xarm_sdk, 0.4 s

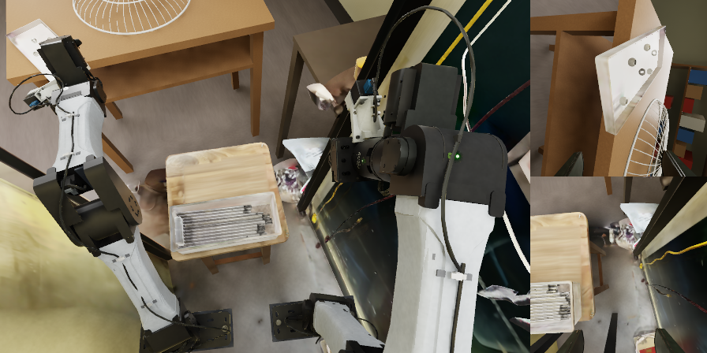R 273 -189 307, 49 2 -87, 2 -100 -1, 50. L 618 408 180, 71 53 -47, 38 27 88, 56. Camera 62 -5 732, 40 -8 -91, -9 -99 4
right.set_servo_cartesian([272.5, -188.9, 307.4, -179.2, -29.2, 0.8])
right.set_gripper_position(460)
left.set_servo_cartesian([617.8, 408.0, 180.3, 118.0, -0.8, 126.6])
left.set_gripper_position(518)

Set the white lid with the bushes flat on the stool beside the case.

right.set_servo_cartesian([272.3, -188.6, 307.6, -179.2, -29.2, 0.8])
right.set_gripper_position(456)
left.set_servo_cartesian([625.6, 436.2, 176.8, 115.2, -0.5, 130.9])
left.set_gripper_position(514)
